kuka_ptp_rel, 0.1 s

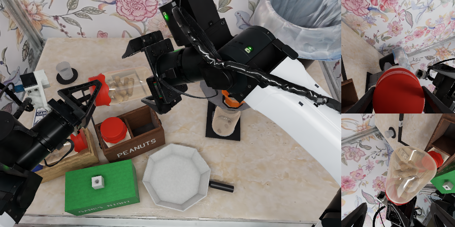R joints 45 105 117 -53 -17 101, 308 80 331, 30 73 -61, -60 -35 -72, 92. L joints -10 48 32 14 25 -65, 297 178 295, 82 -57 -2, -22 -35 91, 67. Camera 3 -1 710, 51 3 -86, 3 -100 -2

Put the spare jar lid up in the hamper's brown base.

R: PTP_REL {A1 -1.03, A2 -1.64, A3 -0.57, A4 -1.48, A5 -0.79, A6 -0.74}
R: GRIP(93.1)
L: PTP_REL {A1 -0.30, A2 1.67, A3 2.94, A4 -4.20, A5 0.41, A6 4.09}
L: GRIP(55.3)
